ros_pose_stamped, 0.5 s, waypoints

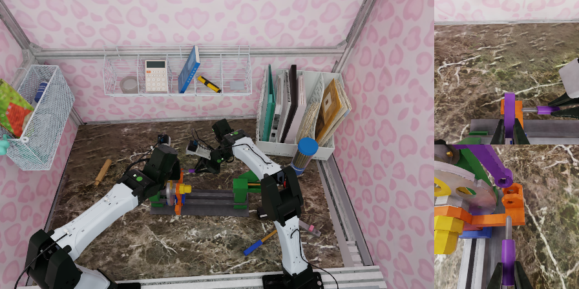R 395 5 124, -11 74 -67, 97 -7 -23, 13. L 380 97 212, 74 -8 -67, -8 -100 3, 9. Camera -88 -45 979, 57 -3 -82, -5 -100 0
right_pose: {position: {x: 0.3946, y: 0.0051, z: 0.1236}, orientation: {x: -0.698, y: -0.588, z: -0.215, w: 0.347}}
right_gripper: {position: 0.0134}
left_pose: {position: {x: 0.3805, y: 0.0970, z: 0.2121}, orientation: {x: 0.913, y: -0.030, z: 0.406, w: 0.029}}
left_gripper: {position: 0.0088}

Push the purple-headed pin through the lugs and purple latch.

right_pose: {position: {x: 0.3969, y: 0.0096, z: 0.1235}, orientation: {x: -0.696, y: -0.588, z: -0.219, w: 0.349}}
right_gripper: {position: 0.0000}
left_pose: {position: {x: 0.3808, y: 0.0981, z: 0.2063}, orientation: {x: 0.914, y: -0.030, z: 0.405, w: 0.030}}
left_gripper: {position: 0.0000}
